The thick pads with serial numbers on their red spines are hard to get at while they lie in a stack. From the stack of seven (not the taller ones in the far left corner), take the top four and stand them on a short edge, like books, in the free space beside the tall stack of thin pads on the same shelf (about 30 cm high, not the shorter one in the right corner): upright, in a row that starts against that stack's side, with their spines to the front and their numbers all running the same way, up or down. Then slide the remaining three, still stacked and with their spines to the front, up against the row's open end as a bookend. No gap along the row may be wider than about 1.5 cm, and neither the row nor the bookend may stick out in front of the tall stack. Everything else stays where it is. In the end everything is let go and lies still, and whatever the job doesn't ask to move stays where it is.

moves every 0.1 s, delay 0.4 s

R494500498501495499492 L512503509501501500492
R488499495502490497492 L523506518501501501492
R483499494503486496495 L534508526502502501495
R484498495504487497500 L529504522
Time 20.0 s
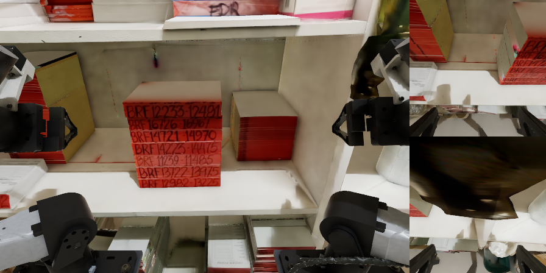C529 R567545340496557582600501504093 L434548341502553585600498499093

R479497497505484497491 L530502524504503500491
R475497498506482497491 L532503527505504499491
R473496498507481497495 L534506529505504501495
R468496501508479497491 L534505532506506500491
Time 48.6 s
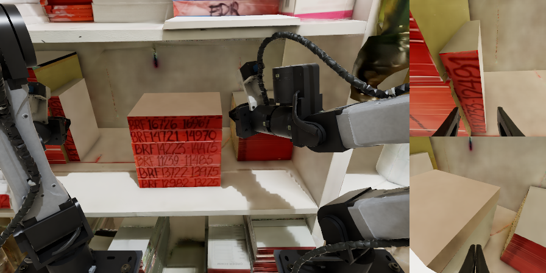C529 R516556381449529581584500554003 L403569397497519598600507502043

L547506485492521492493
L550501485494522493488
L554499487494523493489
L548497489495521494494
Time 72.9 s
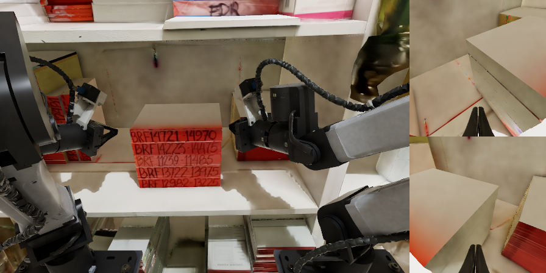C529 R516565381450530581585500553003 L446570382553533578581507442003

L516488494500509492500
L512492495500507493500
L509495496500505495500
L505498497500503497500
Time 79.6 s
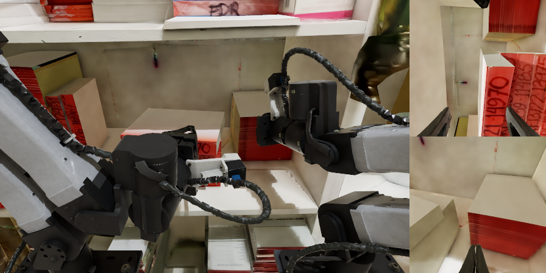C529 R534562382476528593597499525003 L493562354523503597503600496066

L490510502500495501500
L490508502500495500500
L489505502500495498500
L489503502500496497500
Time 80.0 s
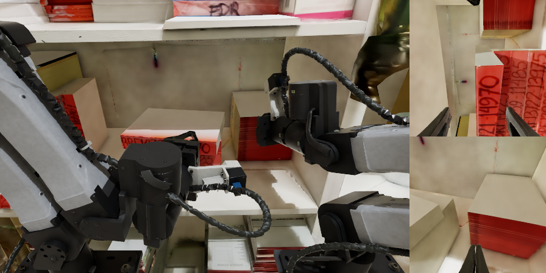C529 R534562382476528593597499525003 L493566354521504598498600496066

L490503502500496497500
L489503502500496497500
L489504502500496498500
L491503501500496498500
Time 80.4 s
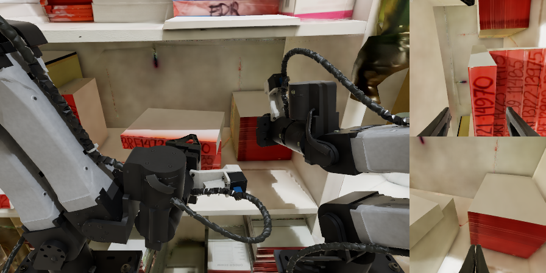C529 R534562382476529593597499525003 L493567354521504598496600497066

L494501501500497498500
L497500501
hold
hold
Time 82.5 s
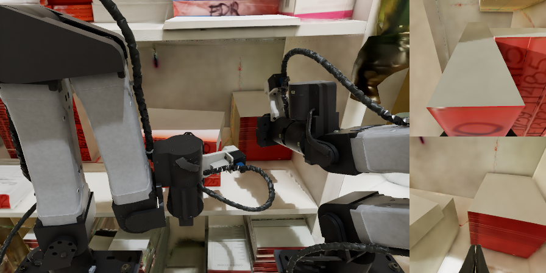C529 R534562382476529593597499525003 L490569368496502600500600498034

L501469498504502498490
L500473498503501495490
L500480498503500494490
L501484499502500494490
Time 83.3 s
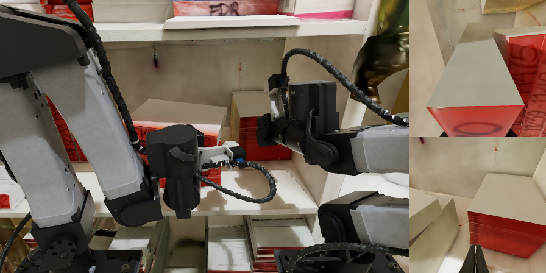C529 R534562382476529593597499525003 L490564368499501600492600499034

L501487499502500491490
L501489500502500492490
L501492500501500494490
L501496500501500497490
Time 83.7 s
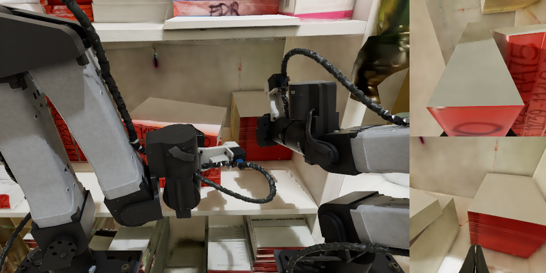C529 R534562382476529593597499525003 L490564368499501600491600499034

hold
hold
hold
L502501500
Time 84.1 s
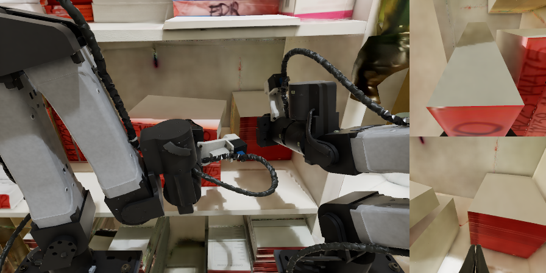C529 R534562382476529593597499525003 L490561368498499600498600501034

L490497507500501492490
L477493515501502484490
L476493515501502485490
L473498517500503484490
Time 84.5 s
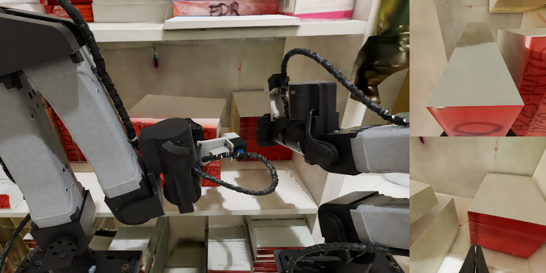C529 R534562382476529593597499525003 L490561368497499600498600501034

L478504518498507485490
L479501520499511483490
L478497519500512480490
L480496517500512479490
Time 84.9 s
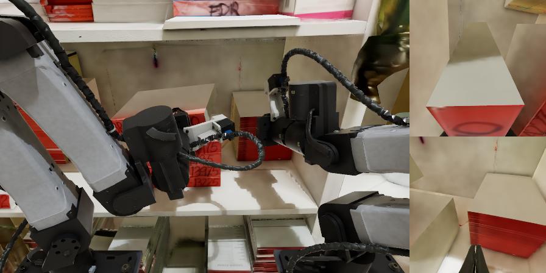C529 R534562382476529593597499525003 L483555372494496600517598505034

L482495516501513479490
L494499511500512485490
L493493510501512483490
L489486510503512481490
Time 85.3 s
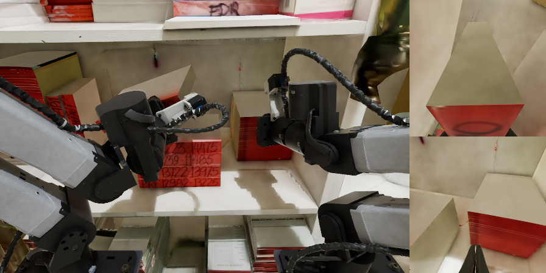C529 R534562382476529593597499525003 L472550378493493600538592509034

L489481508505511481490
L481469508509507477490
L479461509511507475490
L486458508512508477490
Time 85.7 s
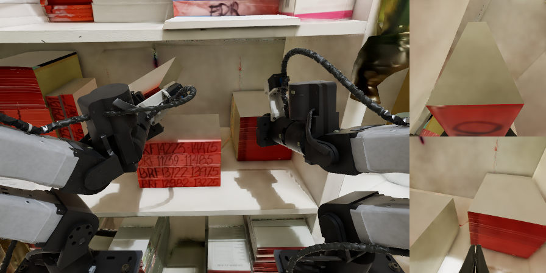C529 R534562382476529593597499525003 L465549383497495600551586506034

L482450509515507476490
L480442511517507474490
L477441516518508473490
L473442520518506472490
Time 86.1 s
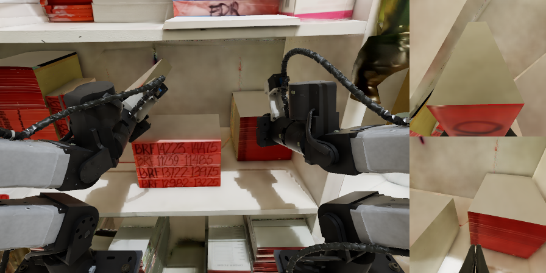C529 R534562382476529593597499525003 L457551386498499600563578502034

R485504500502492500500 L475448522517505473490
R470507500503485501500 L477448524518506473490
R472508500503486501500 L488440517522506480490
R467505499504484501500 L486435519524504481490
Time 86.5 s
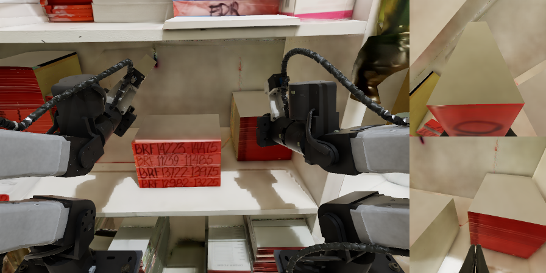C529 R534562382476529593597499525003 L448551391498503600577564499034

R478495500506489502500 L492428512527503488490
R484490500506492502500 L494424509528502492490
R492490500505495501500 L496425503529500497490
R495493499503497501500 L497427502528500499490
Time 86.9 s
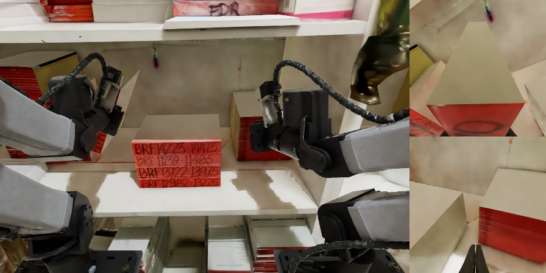C529 R529567383468531590594499534003 L440558398498515599590543495034

R484500499503492500500 L486435511525499494490
R483502499503492500500 L483439513523498493490
R477514497500490499500 L474448519520497490490
R476525495496489498500 L470459520517496488490
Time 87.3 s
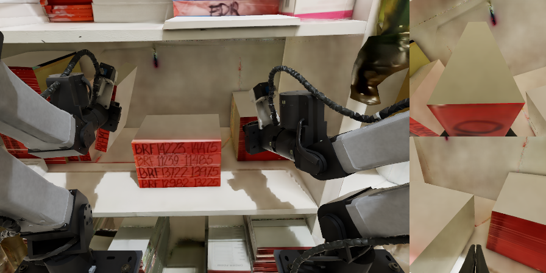C529 R525566383461527588592500540003 L439557400501513599593535494034

R479522495496491498500 L474462518516497490490
R487509497500494500500 L472467517515496491490
R493497499503497501500 L470467516515496493490
R496495500503498501500 L471464517516497497490
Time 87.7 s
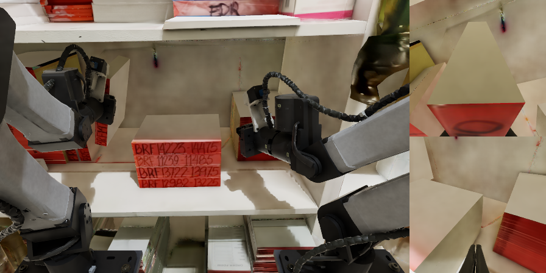C529 R519571382454529584588499548003 L433555406500511599597525498034

R497498500 L472460515517498501490
R497501499 L479456512519499504490
R498502499 L485455510519501506490
R498503499 L486456507519499507490
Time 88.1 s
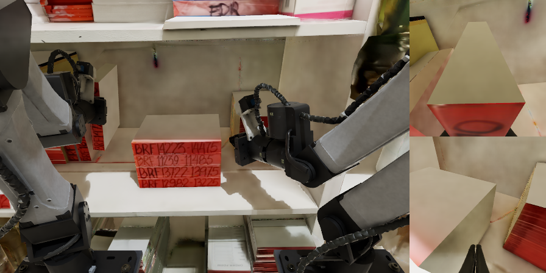C529 R517574382451530582586500552003 L425560410496516599599515501034

R499502499 L487459505518498507490
L488466503516497507490
L489475503514497506490
L490489500508496504490
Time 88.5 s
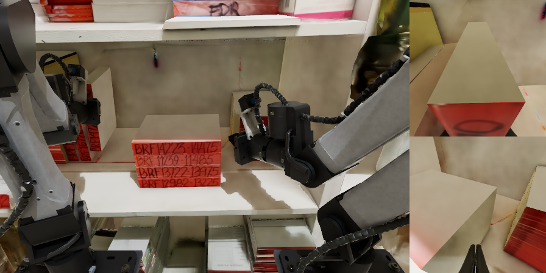C529 R516573382450529582585499552003 L420562413498517599600510501034

L491500497503496502490
L492506494500495501490
L493505494500495500490
L494509493498495500490
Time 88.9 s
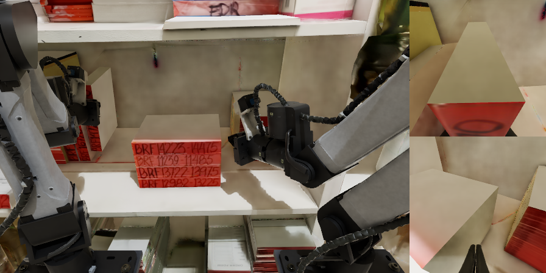C529 R516573382450529581585499553003 L420563414499515599600510500034

L495510492498496499490
L496508493498497500490
L497509492498497500490
L497512492497497499490
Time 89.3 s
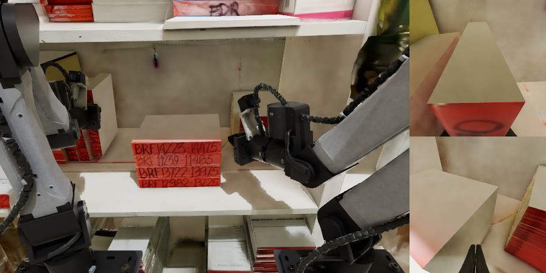C529 R516573382450529581585499553003 L420567414498520598600508500034

L498515491496497499490
L498517490495497498490
L498520490494496498490
L499523489493496497490
L499522489493497497490
L499522489493497497490
L499522489493497497490
L499522489493497498490
L499522489493497498490
L499522489493496497490
L499522490493497497490
L499521491493497497490
L499521492492498497490
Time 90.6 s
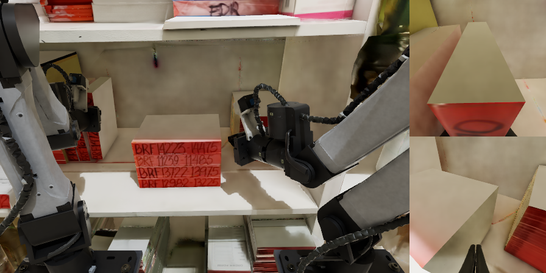C529 R516573381450529581585499553003 L420569413498522598600508501034

L499521493492498497490
L499521494492498497490
L499521494492498497490
L502509499496500498505
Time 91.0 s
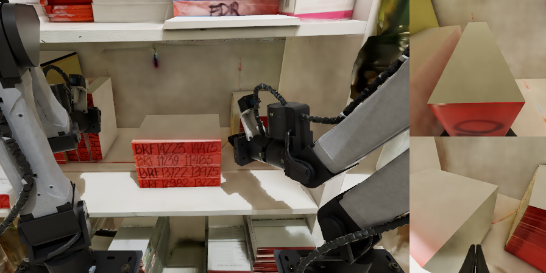C529 R516574381450529581585499553003 L420569412497520598600508501034

L505497503501502500500
L505498503500502500514
L505498502500502500511
L504498493500501499507
L504499485500501498500
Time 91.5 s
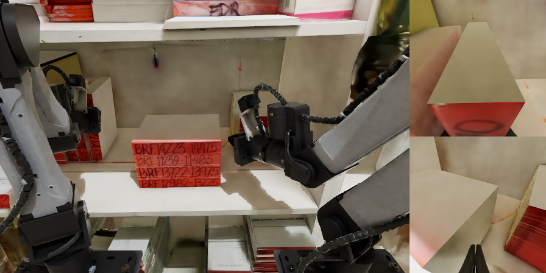C529 R516573381450529581585499553003 L420569412497520598600508501034

L506500471499501496500
L507503463498502495500
L508507466496504494500
L519515472493512494492
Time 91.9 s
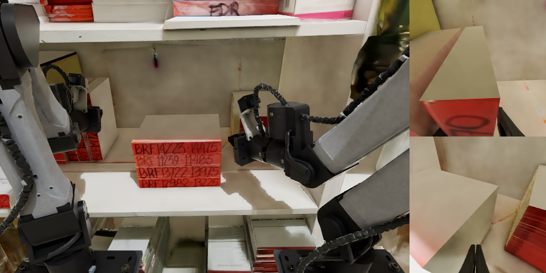C529 R516573381450529581585499553003 L420567411496519598600509502045

L527523476490520493492
L536529477488526493487
L541529478487529494491
L546527480488531494486
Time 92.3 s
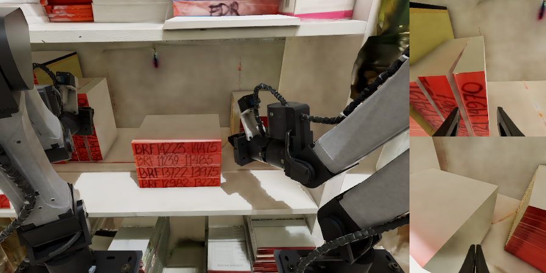C529 R516573381450529581585499553003 L419562400492513599599510506043

L547526480489532494490
L547526480489531494485
L546524480490530494490
L545520480491530495491
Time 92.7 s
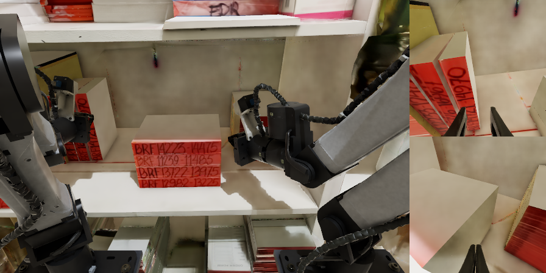C529 R516573381450529581585499553003 L425564394509517598599510489027

L542517482492528495500
L534512485493522494500
L530509488494520494500
L527508489494518494500
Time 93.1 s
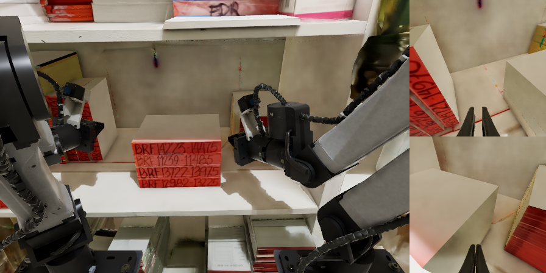C529 R516573381450529581585499553003 L436569389532522592593509465009

L526507490495517494500
L525506491495515494500
L520505492495512493500
L519504492495511493500
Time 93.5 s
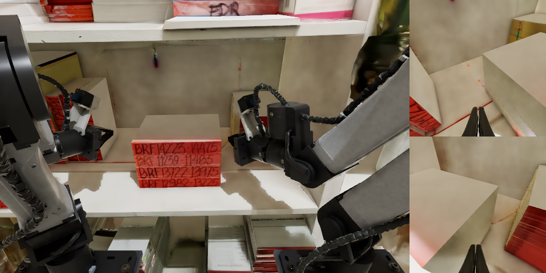C529 R516573381450529581585499553003 L442572385547526585586508450004

L518504492495511493500
L519504491494511493500
L520504491494511493500
L517502492495510493500
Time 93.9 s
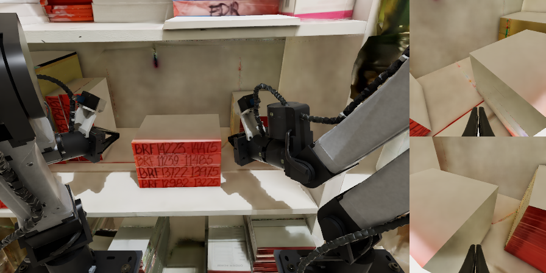C529 R516573381450529581585499553003 L446573383554526580582508443004

L514501493495509493500
L512500494496507494500
L511500495495507494500
L511500495496506493500
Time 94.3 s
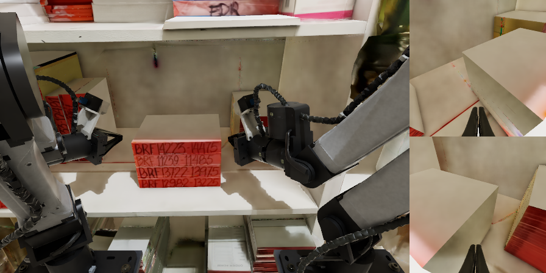C529 R516573381450529581585499553003 L448574382557527578579507439004

L511500495496506493500
L509501495496505494500
L507501496496504495500
L504501498497502496500
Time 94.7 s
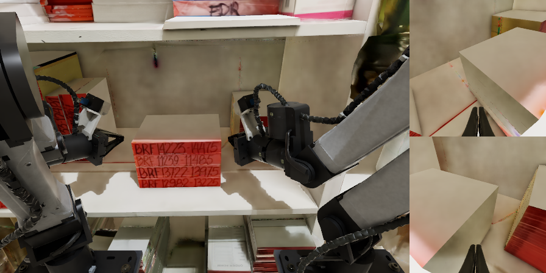C529 R516573381450529581585499553003 L449574382558527576578507438004

L502501498498501498500
L501502499
hold
hold
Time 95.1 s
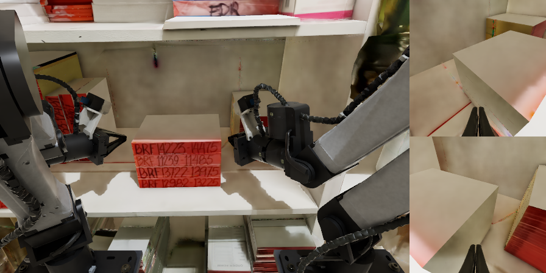C529 R516573381450529581585499553003 L451574381563526573575502434004

hold
R488500499 L511501499500500500500
R476500498500498501500 L523501498500501499500
R467495494501493502500 L529501493500505497500
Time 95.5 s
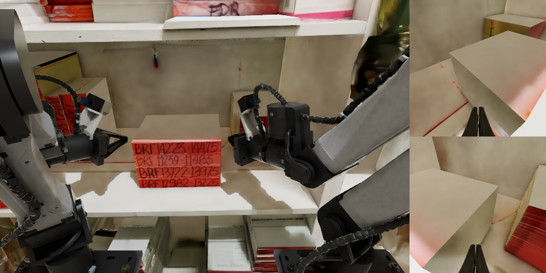C529 R516573381450529581585499553003 L452574380564527572575500434004

R467484496503491506500 L525500491499506495500
R462474490505485509500 L527500485498511492500
R453470481505478511500 L533499476497516489500
R451470466504477512500 L532500467497518488500
R450470452503477512500 L531500459496519487500
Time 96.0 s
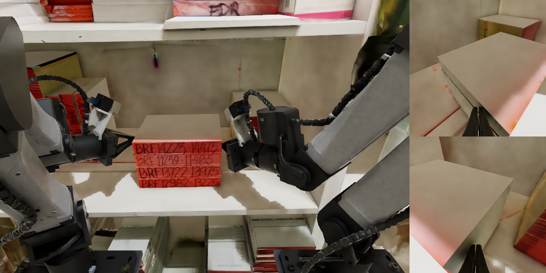C529 R512577379449533579584498555003 L457574380566526571573500432003

R451471453504476512500 L531500460496520487500
R453470451503478513500 L533500457497521485500
R454468451503481514500 L533499454497521483500
R456468452502482514500 L532498455497521483500
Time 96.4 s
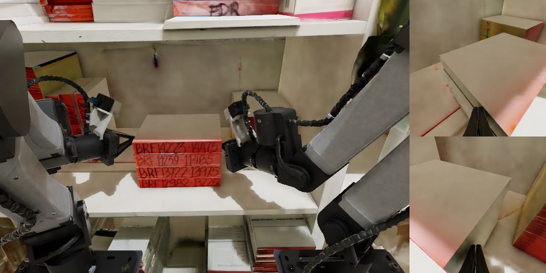C529 R511577378452533581586498552003 L457574379564526572575499434002

R459468458502482515500 L534498457498521483500
R476475481502492512500 L531499468499519487500
R489481496503499509500 L524499478500515491500
R503482501503502507500 L510500485500512493500
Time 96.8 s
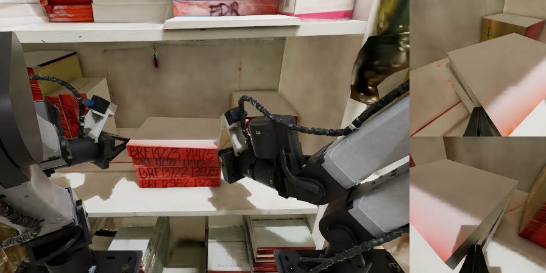C529 R508577368451533581585497553003 L455574376561527574577500436002

R517483503503504505500 L495499490500509495500
R529486505503507504500 L483499496501505497500
R535497516500509498500 L492494493501501503500
R533511525496510493500 L506489488501500508500
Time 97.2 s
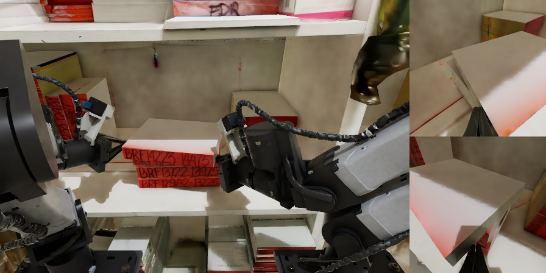C529 R507576363451533581585497553003 L454574374561528574576504435002

R526515528493508490500 L516486484501501510500
R522505527496506494500 L518492484498499513500
R521491528500505499500 L516500484495496514500
R518483526504504502500 L513503486494494514500
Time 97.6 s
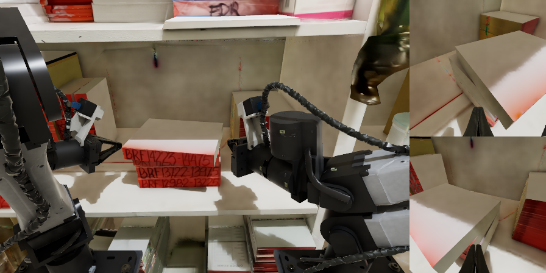C529 R516568367456522587590504544003 L451573373565528570574500432002

R520485524505505502500 L512504487496493515507
R522487523504506501500 L512504487499494518507
R514487517504504501500 L512504487502495519509
R504485511505501501500 L510503489505494520506
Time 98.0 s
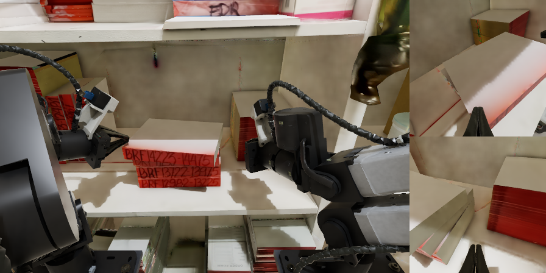C529 R527573376470532590595499532003 L458567368563533571569517430002

R494482507506498502500 L507503492508494520510
R494483506506498502500 L504503495511493520507
R495485505505499501500 L500503500514492519510
R495486505504499501500 L498504504516491518507
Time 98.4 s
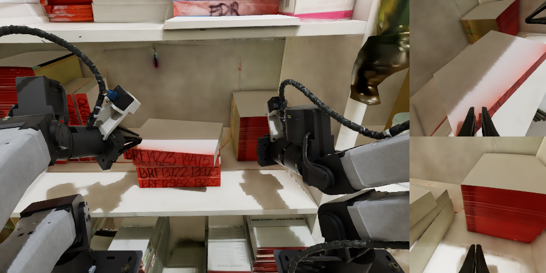C529 R536575381479534592597499523003 L467565362559539571562535429011

R496488504503499501500 L498504509517490517511
R498491504 L499500513520489516508
R499497501 L502494516524488514511
L504490517526488512507
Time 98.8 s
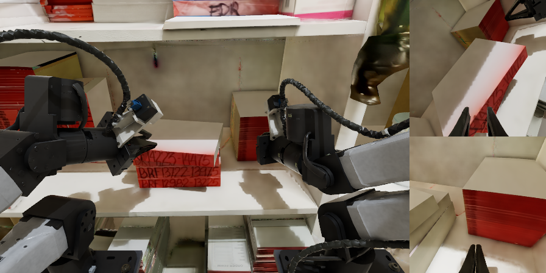C529 R535573381478531592597499524003 L475564356559539571547555431024

L507487516527486510511
L509485515526484509508
L510487511525482508511
L507487509524480506507
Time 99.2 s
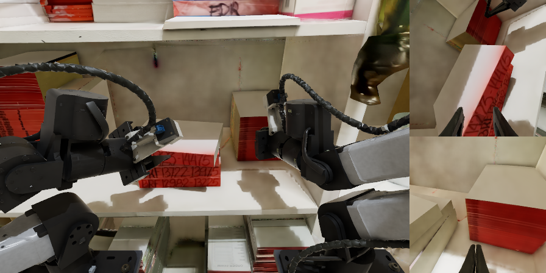C529 R534570382477528593597500524003 L481567354558537573532572438037

L502486508524477504511
L498484507523475503508
L493485507521474501510
L490485506520474499507
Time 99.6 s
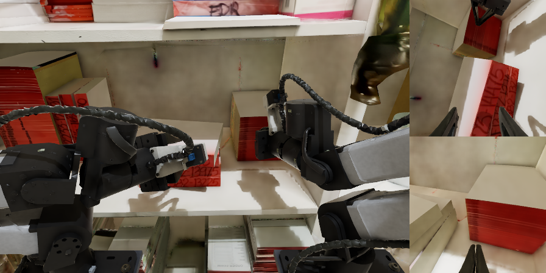C529 R534570382477528593597500524003 L490570353553530579518587455051

L487488506517475498500
L486491504515477498500
L485488504510481494500
L484489504507485492500
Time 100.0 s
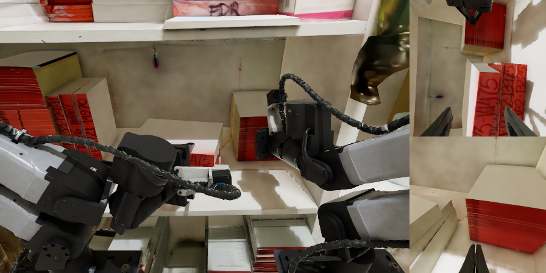C529 R534570382477528593597500524003 L494573353540520590506597476064

L484492504505488493500
L487500503504490498500
L487504503504491501500
L487503502503492501500
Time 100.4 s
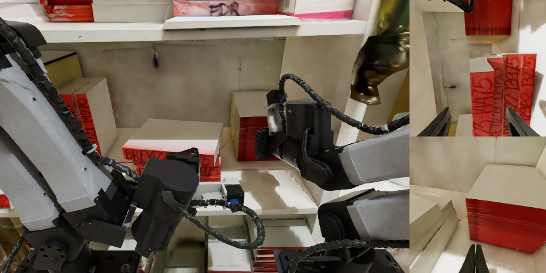C529 R534570382477529593597500524003 L494574353525510596499599489066

L488503502503492501500
L488501502503493500500
L488501502503493500500
L489498502502494499500
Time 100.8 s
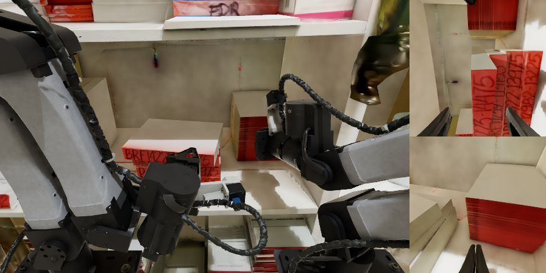C529 R534570382477529593597500524003 L493576354520508598499600492066

L488496502502494497500
L488496502502495497500
L488496502502495498500
L488497502501495499500
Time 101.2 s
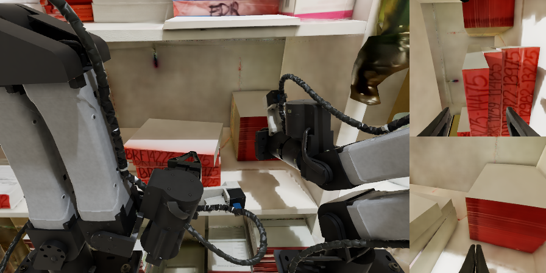C529 R534570382477529593597500524003 L493577354518507598496600494066

L491497501501495499500
L494498501501497499500
L496500501
L498502500
